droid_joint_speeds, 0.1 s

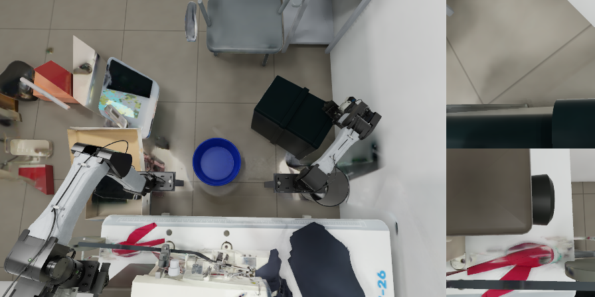R joints -13 76 98 -83 -5 -11, 272 -361 1032, 48 -2 -88, -2 -100 2, 92. L joints 139 179 100 23 -21 6, -430 605 428, -63 8 -77, 52 78 -35, 90. Camera 18 -6 1705, -16 0 -99, -2 100 0

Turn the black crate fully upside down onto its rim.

[0.00, 0.00, 0.00, 0.00, 0.00, 0.00, 0.00, 0.23, 0.02, -0.13, -0.02, -0.08, 0.14, 0.03]
